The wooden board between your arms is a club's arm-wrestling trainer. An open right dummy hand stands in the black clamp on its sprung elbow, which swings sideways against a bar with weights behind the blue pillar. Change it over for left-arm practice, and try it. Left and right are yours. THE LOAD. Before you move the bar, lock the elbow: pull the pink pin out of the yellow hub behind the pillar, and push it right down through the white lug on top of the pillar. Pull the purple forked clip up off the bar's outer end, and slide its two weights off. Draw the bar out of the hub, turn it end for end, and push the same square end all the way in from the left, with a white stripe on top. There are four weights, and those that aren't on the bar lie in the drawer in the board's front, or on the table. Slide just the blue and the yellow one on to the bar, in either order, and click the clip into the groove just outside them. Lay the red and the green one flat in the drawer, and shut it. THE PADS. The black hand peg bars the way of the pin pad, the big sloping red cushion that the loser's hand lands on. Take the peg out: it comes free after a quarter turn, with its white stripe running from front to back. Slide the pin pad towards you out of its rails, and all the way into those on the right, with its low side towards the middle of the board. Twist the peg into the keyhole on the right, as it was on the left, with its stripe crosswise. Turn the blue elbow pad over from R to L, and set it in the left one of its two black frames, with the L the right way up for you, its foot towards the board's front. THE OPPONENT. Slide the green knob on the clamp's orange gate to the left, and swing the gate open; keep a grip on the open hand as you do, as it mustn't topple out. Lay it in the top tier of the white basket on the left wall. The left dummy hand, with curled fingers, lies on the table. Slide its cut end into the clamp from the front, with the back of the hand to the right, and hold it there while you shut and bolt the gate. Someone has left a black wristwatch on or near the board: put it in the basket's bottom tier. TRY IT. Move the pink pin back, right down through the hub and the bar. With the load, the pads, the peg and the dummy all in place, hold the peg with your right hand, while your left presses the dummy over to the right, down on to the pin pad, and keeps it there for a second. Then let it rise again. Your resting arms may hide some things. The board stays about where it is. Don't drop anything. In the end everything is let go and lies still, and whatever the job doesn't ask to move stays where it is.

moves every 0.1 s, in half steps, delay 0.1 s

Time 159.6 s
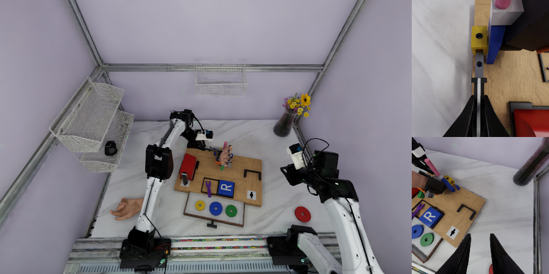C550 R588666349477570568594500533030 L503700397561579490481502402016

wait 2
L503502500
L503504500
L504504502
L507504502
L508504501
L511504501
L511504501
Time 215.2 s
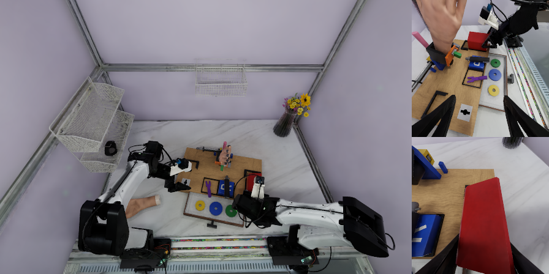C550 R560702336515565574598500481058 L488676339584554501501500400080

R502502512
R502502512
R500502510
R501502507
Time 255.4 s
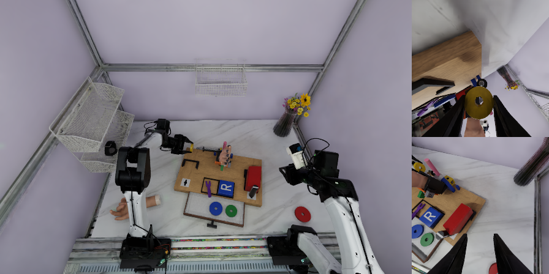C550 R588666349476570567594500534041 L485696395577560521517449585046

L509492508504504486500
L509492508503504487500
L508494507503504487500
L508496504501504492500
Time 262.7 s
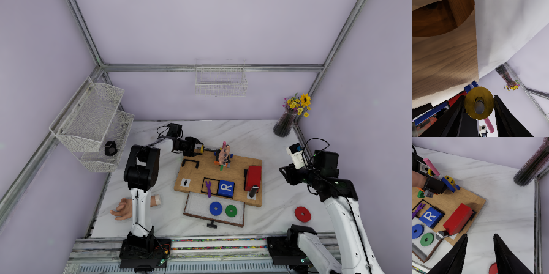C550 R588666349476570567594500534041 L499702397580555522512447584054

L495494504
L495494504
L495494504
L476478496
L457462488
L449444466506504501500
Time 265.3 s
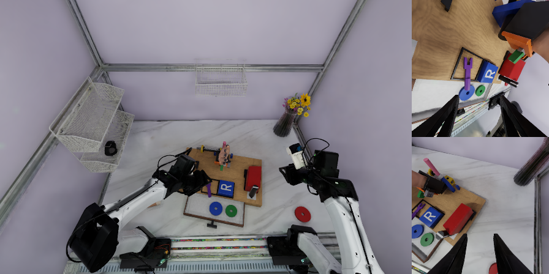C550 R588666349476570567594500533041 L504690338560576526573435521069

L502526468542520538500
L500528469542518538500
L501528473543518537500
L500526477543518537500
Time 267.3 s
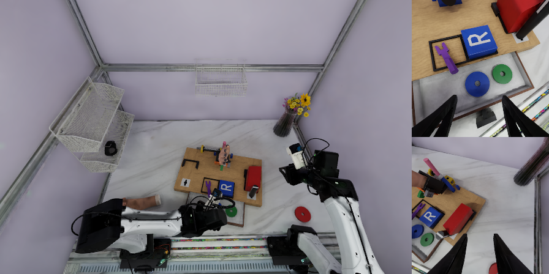C550 R588666349476570567594500533041 L514702316536576553587493451075

L491510515512498508500
L493512513510498510500
L493512513509498508500
L493510511508498507500
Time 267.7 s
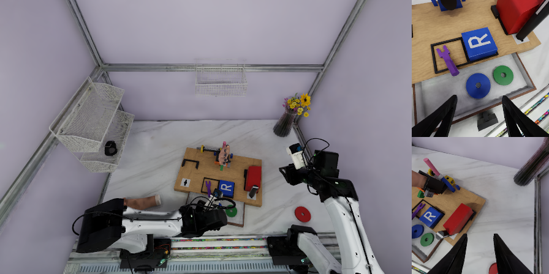C550 R588666349476570567594500533041 L514703317536575556587496450075

L495506507505498503500
L498500504
hold
hold
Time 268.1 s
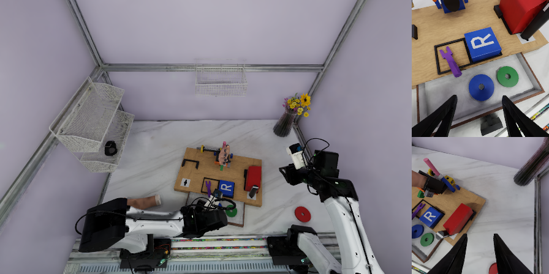C550 R588666349476570567594500533041 L513704319534574558587499451075

hold
hold
L508518507
L514532514
L517540517
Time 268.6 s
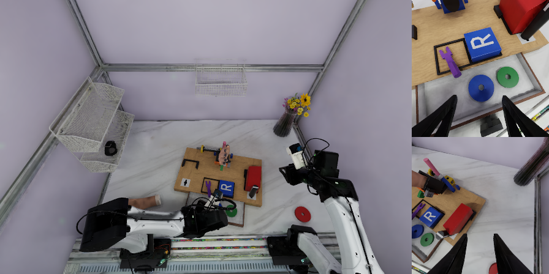C550 R588666349476570567594500533041 L514705319533574558587500451075

L514526514
L516516513498502494500
L516512510498502494500
L512518508
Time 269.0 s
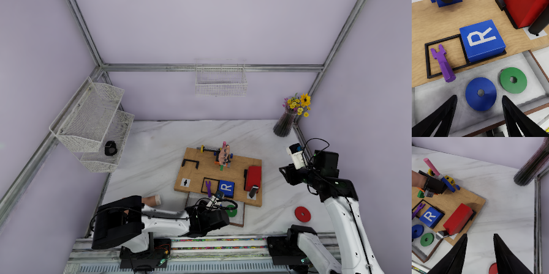C550 R588666349476570567594500533041 L515709321532574559587502451075

L508520504
L508518504496502495500
L507518502496502495500
L508518501496502495500
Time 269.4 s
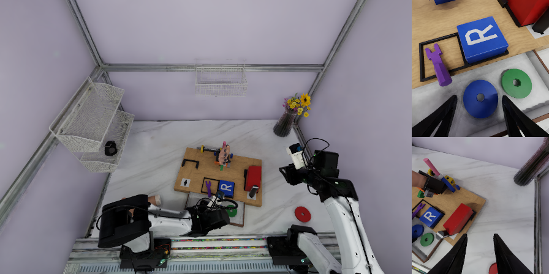C550 R588666349476570567594500533041 L516712322532574560587502451075

L508518501495502497500
L507512502495502497500
L506508501495502497500
L504504499495502497500
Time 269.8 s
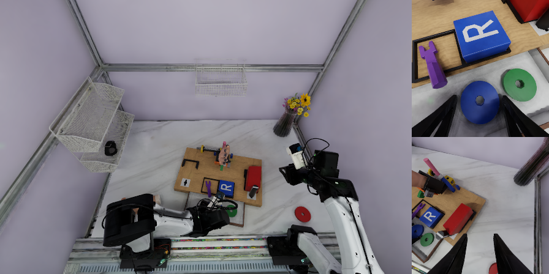C550 R588666349476570567594500533041 L517715322532573560587502450075

L503504497495502497500
L503506497494502499500
L500506497494502499500
L502504499
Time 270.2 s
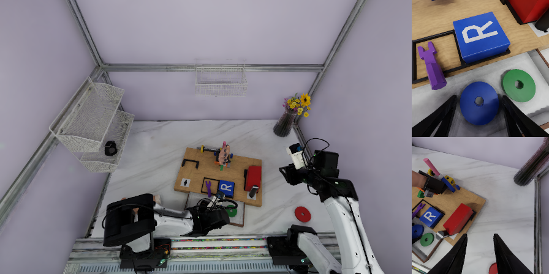C550 R588666349476570567594500533041 L517715322533573559587501450075

hold
hold
L502500499500500500494
L502500499500500500494
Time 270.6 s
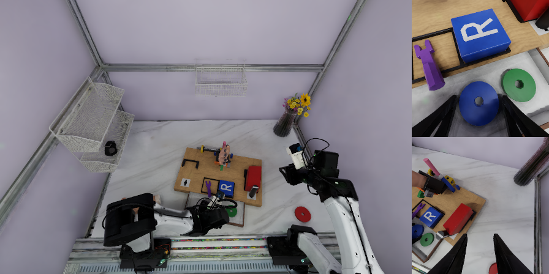C550 R588666349476570567594500533041 L517715322534574558586500450074

L500500500500500500488
L500500500500500500488
L500500500500500500488
L500500500500500500488
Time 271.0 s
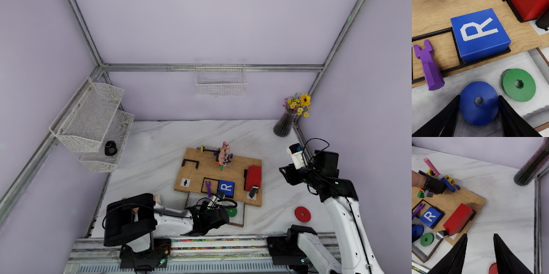C550 R588666349476570567594500533041 L517715322534574558586500450062

L500500500500500500494
L500500500500500500494
L500500500500500500494
L500500500500500500504
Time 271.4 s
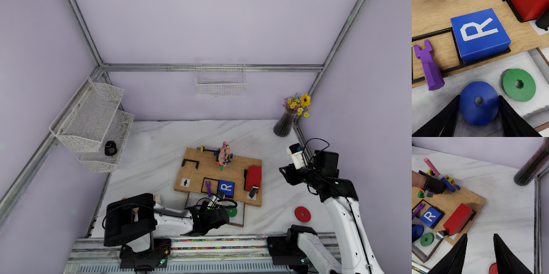C550 R588666349476570567594500533041 L517715322534574558586500450062

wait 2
L500470497
L499440496497498497500
L490406478488490489500
L489376465481482477500
L488370463475474466500
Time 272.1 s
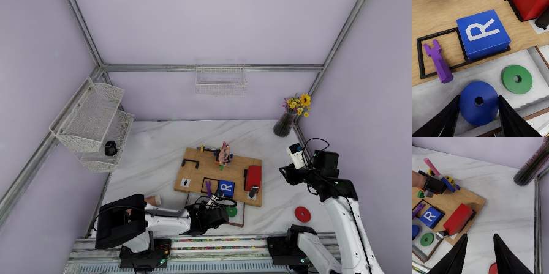C550 R588666349476570567594500533041 L515710320532577555587499451062

L483386463469470466500
L470412476465466469500
L466424484463466471500
L469426494464468468500
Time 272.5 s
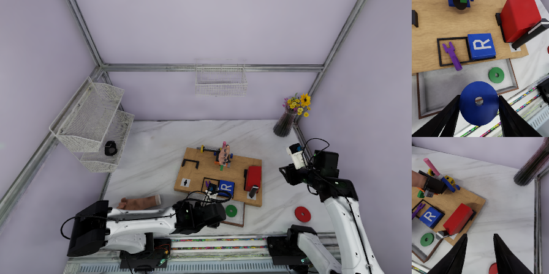C550 R588666349476570567594500533041 L513695316538578550590481461062

L474424506464466465500
L480426514464468462500
L483428517466470461500
L485434523466472461500
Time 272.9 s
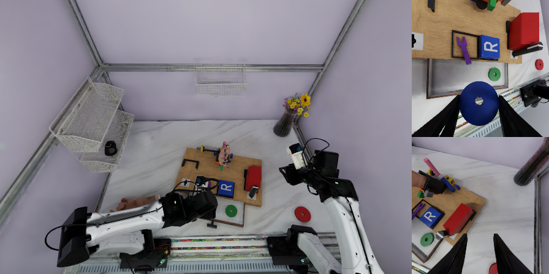C550 R588666349476570567594500533041 L507687317540582540592463485062

L487434526466472458500
L491436533468474457500
L495438538469476456500
L495442545471478454500
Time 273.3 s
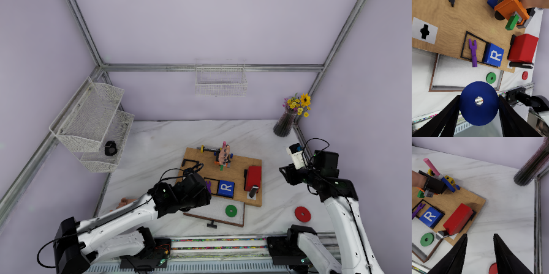C550 R588666349476570567594500533041 L501683323545583533586450510062

L498444551472478453500
L499450560472480453500
L505454566473482455500
L506458575475482453500
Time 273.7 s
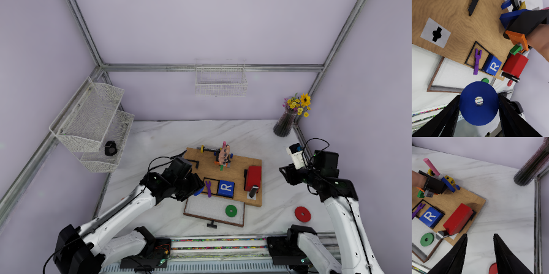C550 R588666349476570567594500533041 L495682333551581527574442534062

L509456581478484454500
L516452561488490460500
L516454564493492462500
L514456571491490461500
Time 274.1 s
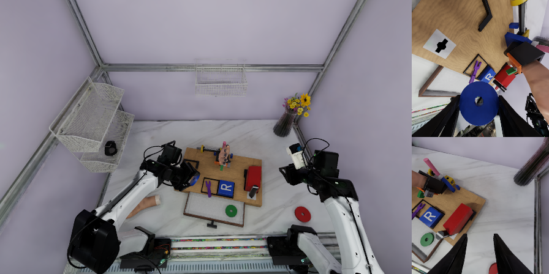C550 R588666349476570567594500533041 L492683344558578522560440553062

L512460572491490464500
L507468582492486465500
L507468582492488465500
L507468585492486465500
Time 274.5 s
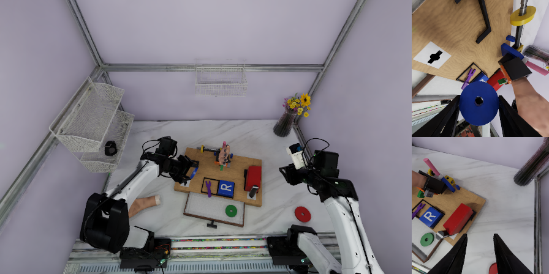C550 R588666349476570567594500533041 L490685353564574520550440563062

L505472591492486465500
L506474590492488465500
L506476593492488465500
L510468566497494471500
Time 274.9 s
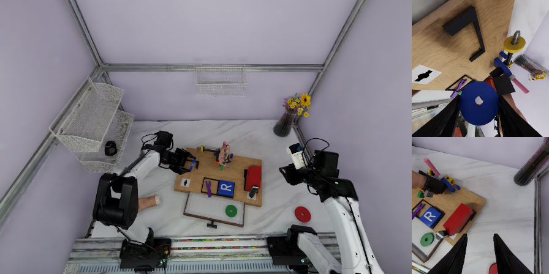C550 R588666349476570567594500533041 L488689365569570520537443573062

L510470566499494473500
L510472569499494473500
L507480582496492473500
L505480566498494476500
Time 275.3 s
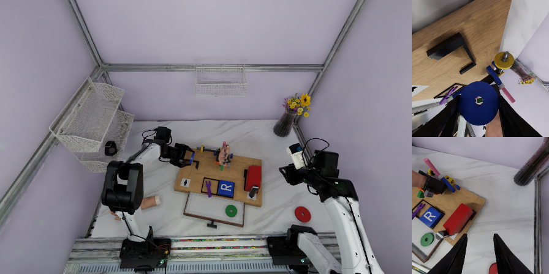C550 R588666349476570567594500533041 L486692377573565520527445579062

L507478556497494477500
L511470548500496477500
L512468550501498479500
L510470544501498479500
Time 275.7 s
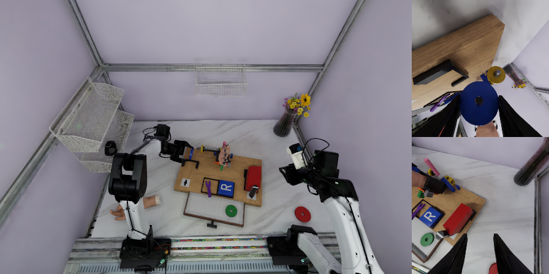C550 R588666349476570567594500533041 L485696385575563521521448583062

L509470536502498480500
L508468529500500482500
L510466528502500483500
L510464528503500482500
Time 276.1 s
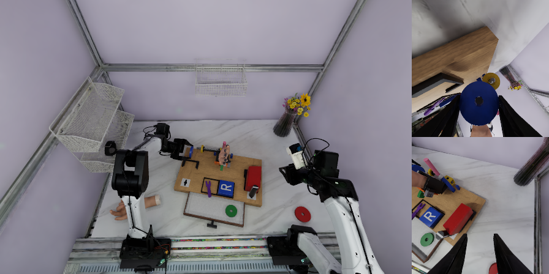C550 R588666349476570567594500533041 L484698390576561521517449584062

L509466524502500483500
L509468524502500483500
L512466521503502485500
L513464516503502485500
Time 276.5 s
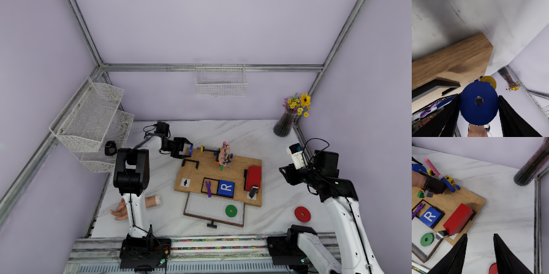C550 R588666349476570567594500533041 L484698393576561522516450585062

L512462511503502485500
L512462508503502485500
L512462508504504486500
L512462508506504485500
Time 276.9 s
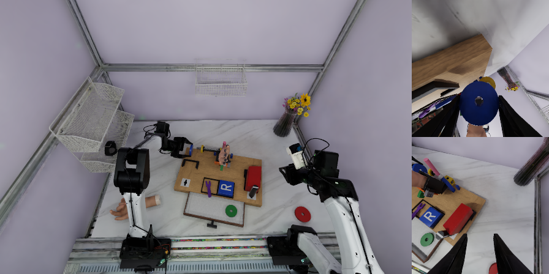C550 R588666349476570567594500533041 L484698393577560522515450585062

L509466508506502488500
L508478504502502490500
L504486502
L503488503
